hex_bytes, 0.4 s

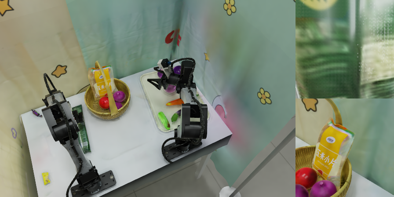R 19 920 816, -91 13 39, 39 0 92, 79. L -388 1125 638, 15 99 -1, 94 -14 31, 93. Camera 1164, -1 81 59, 100 1 0

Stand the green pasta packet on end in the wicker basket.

8008008008008008002787FA81986B93E7FC7BD000
